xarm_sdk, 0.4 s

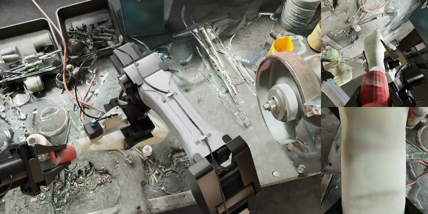R 335 -39 140, -18 45 -87, 94 33 -3, 69. L 290 81 229, 29 -80 -53, 90 3 44, 36. Camera 78 -76 903, 37 -9 -92, -23 -97 0
right.set_servo_cartesian([335.1, -39.1, 140.1, -178.2, -29.1, 108.4])
right.set_gripper_position(634)
left.set_servo_cartesian([289.8, 81.2, 228.9, 140.5, 46.7, 61.0])
left.set_gripper_position(332)

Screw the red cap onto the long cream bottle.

right.set_servo_cartesian([335.1, -38.9, 140.3, -178.3, -29.1, 108.4])
right.set_gripper_position(261)
left.set_servo_cartesian([292.3, 80.7, 229.9, 140.5, 46.6, 60.9])
left.set_gripper_position(0)
